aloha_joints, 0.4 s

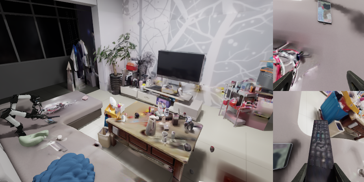R joints -12 68 27 14 14 -32, 342 -314 153, 80 -42 -43, -12 -81 57, 45. L joints 8 112 91 -70 47 91, 380 129 150, 9 -72 -69, -99 -13 1, 93. Camera -233 -2478 1366, 73 55 -40, 60 -80 0
[0.134, 1.959, 1.587, -1.215, 0.814, 1.580, 0.99, -0.205, 1.184, 0.477, 0.242, 0.249, -0.560, 0.48]

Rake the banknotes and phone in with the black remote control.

[0.134, 1.959, 1.587, -1.215, 0.814, 1.580, 1.00, -0.238, 1.350, 0.379, 0.574, 0.417, -0.214, 0.00]
